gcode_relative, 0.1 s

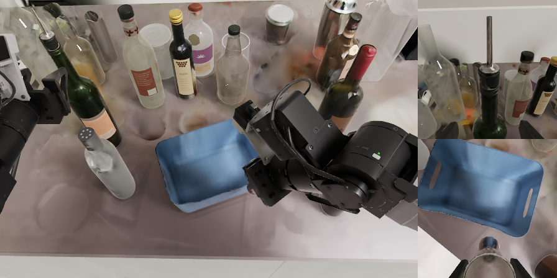R 236 -67 212, 41 30 -86, 60 -80 1, 42. L 366 302 321, 98 -1 -18, -1 -100 -1, 62. Camera 3 0 701, 52 4 -85, 1 -100 -4

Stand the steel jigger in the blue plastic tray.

T1 G91 G1 X14.3 Y22.7 Z1.7 A0.1 B0.0 C2.4 S30.3
T2 G91 G1 X0.0 Y0.0 Z0.0 A0.0 B0.0 C0.0 S61.5
